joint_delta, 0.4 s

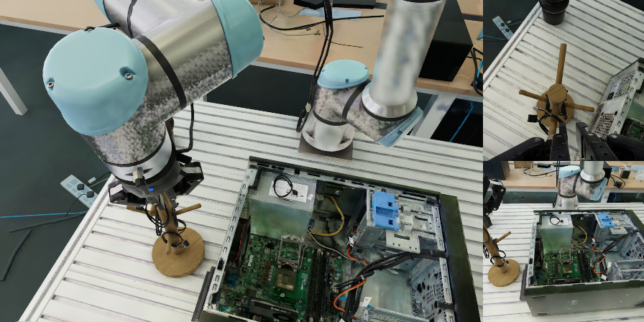R joints 54 -76 81 -87 -102 -66, 496 -264 293, -24 -9 -97, -50 86 4, 15. Camera 752 -74 742, -62 -16 -77, -25 97 0

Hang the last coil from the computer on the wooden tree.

R503469509514513518503
